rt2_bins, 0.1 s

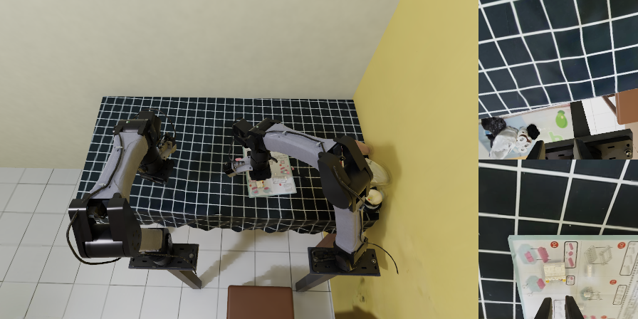R 262 -13 64, 1 0 -100, 99 14 1, 12. L 201 292 137, -1 0 -100, -25 -97 0, 25. Camera -174 30 879, 52 2 -85, 3 -100 -1

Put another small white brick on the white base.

0 129 126 128 128 128 113 219 128 128 128 128 128 128 182
